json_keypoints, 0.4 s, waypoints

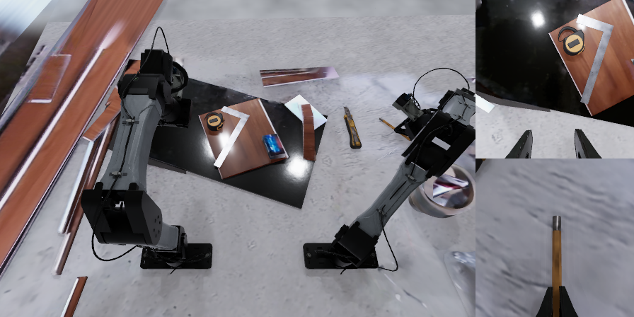R 428 -505 18, 38 34 -86, 63 -77 -3, 7. L 319 212 236, 40 -6 -91, -13 -99 1, 41. Camera -165 38 874, 49 2 -87, 0 -100 -2
{"right": {"points": [382.5, -546.3, 121.0, 419.7, -494.7, 18.3, 436.9, -515.7, 17.6]}, "left": {"points": [270.6, 219.4, 345.8, 314.7, 181.5, 236.5, 322.4, 241.7, 235.7]}}

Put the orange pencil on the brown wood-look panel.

{"right": {"points": [379.4, -489.9, 200.8, 428.6, -449.1, 98.8, 440.5, -465.1, 100.1]}, "left": {"points": [270.8, 219.1, 346.1, 314.7, 180.8, 236.7, 322.6, 242.3, 235.9]}}
